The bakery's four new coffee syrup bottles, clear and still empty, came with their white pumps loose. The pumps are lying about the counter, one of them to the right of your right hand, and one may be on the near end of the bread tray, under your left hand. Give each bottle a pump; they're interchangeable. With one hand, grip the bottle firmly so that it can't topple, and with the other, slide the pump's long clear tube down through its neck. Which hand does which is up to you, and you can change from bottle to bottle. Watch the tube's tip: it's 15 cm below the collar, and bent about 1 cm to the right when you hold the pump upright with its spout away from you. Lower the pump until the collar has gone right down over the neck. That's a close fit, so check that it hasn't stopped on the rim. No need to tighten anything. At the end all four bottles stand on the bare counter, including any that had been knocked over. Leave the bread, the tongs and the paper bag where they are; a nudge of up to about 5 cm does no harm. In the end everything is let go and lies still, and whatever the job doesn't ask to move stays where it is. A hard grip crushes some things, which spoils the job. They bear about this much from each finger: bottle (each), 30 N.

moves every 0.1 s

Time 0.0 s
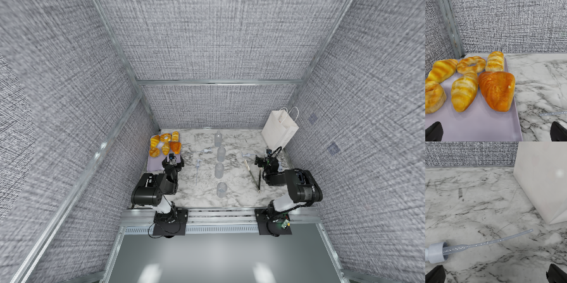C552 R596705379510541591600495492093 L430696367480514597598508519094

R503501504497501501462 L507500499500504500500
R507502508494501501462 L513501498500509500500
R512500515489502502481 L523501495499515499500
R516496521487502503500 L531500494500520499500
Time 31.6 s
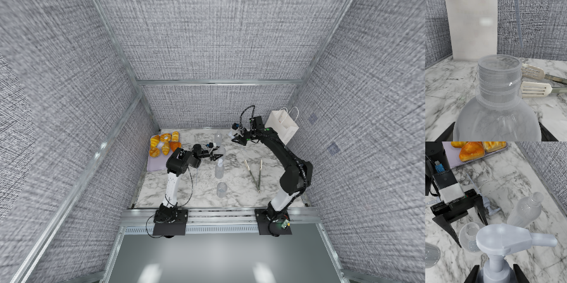C552 R530662386432564536537488592029 L517698381598499519519497402064

R469430498513502526500
R472432499513502524500
R471428498513501525500
R471425498514502527500
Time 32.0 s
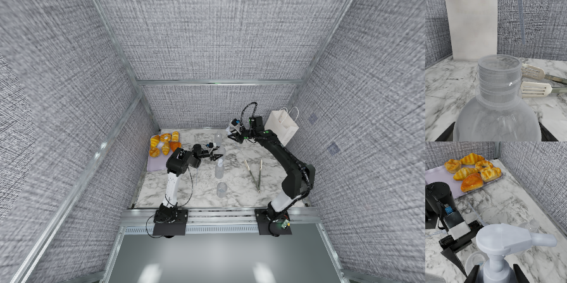C552 R523652387424550542544492590029 L517698381598499519519497402064

R475431497513501524500
R474428495514501526500
R473423495515501529500
R479432494514501524500
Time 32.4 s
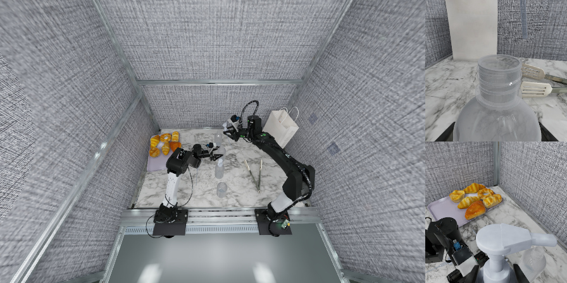C552 R516643387418534545548499588029 L517698381598499519519497402064

R479435494516501526500
R480439495516503528500
R485454494515502523500
R492461493515502518500
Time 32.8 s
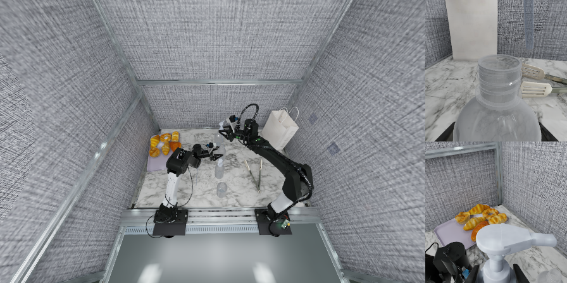C552 R510641387414519548549506587029 L517698381598499519519497402064

R499465495515501513500
R501468495514501510500
R500467494514500509500
R500469494513500508500
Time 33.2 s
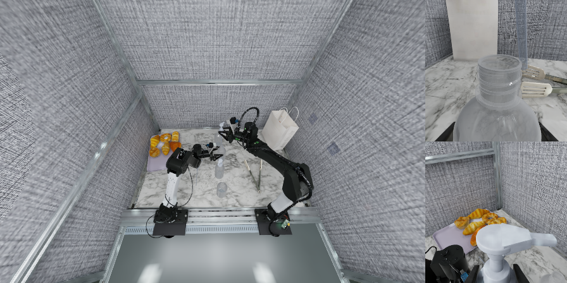C552 R510643387414515549550506586029 L517698381598499519519497402064

R500470494513500507500
R500471494513500506500
R500472494513500506500
R500472494513500506500
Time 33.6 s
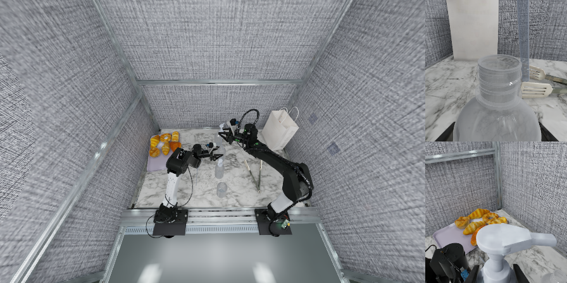C552 R510645387414514549550507586029 L517698381598499520520497402064

R500470495513500506500
R499467495513500506500
R499465495513500506500
R500466495513500506500
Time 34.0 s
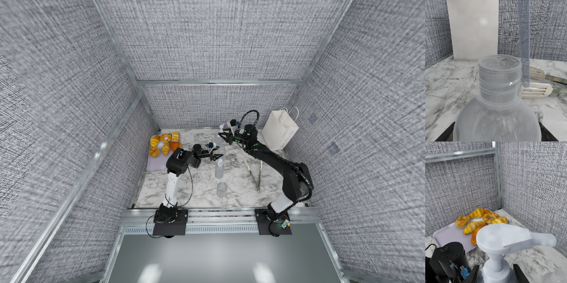C552 R510646387414514549550507586029 L517698381598499520520497402064

R499466495512500506500
R499466495512500505500
R499466496512500505500
R500468496512500505500
